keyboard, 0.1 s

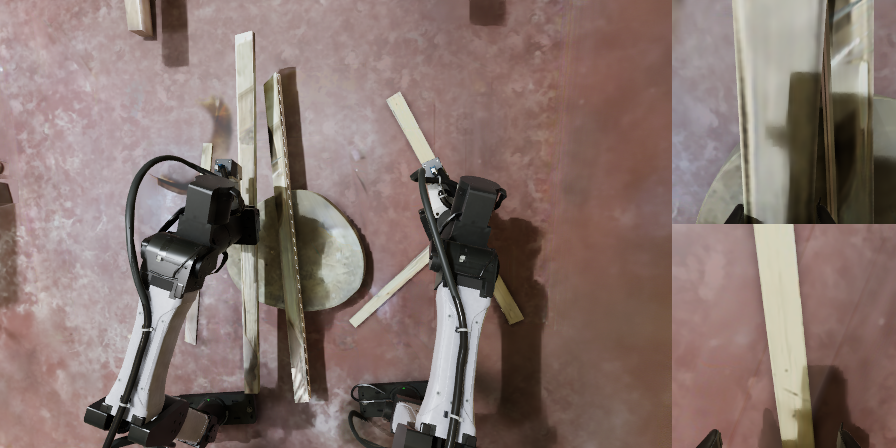R 95 806 -4, -2 94 34, 92 -12 37, 54. L -283 760 -21, 3 97 23, 100 -3 -1, 32. Camera 903, -14 99 -5, 99 14 0

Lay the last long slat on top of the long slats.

R> d5 f1 w1 q1 L> d14 f4 s7 x16
